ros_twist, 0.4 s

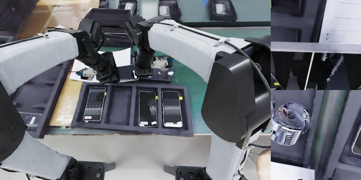R 385 4 96, 18 10 -98, -97 -13 -19, 28. L 374 116 100, 23 -36 -90, 96 22 15, 76. Camera 50 2 551, 48 4 -88, 4 -100 -3

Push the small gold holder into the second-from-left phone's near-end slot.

right_twist: {linear: {x: -0.003, y: -0.001, z: -0.017}, angular: {x: -0.03, y: 0.04, z: 0.00}}
right_gripper: {position: 0.000}
left_twist: {linear: {x: 0.002, y: 0.000, z: -0.001}, angular: {x: 0.01, y: 0.00, z: -0.01}}
left_gripper: {position: 0.060}
